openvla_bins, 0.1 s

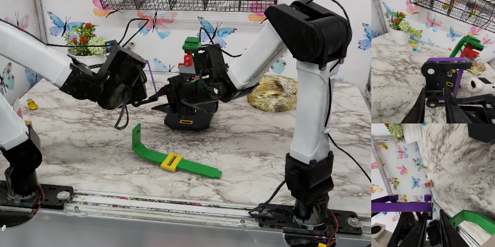R -76 -55 1109, -83 14 55, 26 95 15, 23. L -135 -96 1101, 13 -20 97, 96 -21 -17, 30. Camera 617, 0 -88 -48

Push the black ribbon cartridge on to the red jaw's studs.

129 127 127 128 128 128 64 128 128 128 128 128 128 51
